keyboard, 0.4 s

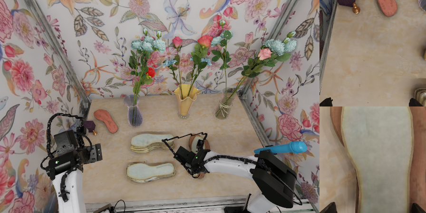R 168 843 336, 16 87 46, 94 2 -35, 79. L -319 661 306, -11 83 55, 98 0 20, 80. Camera 883, -2 76 65, 100 2 0

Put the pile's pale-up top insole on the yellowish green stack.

R> x1
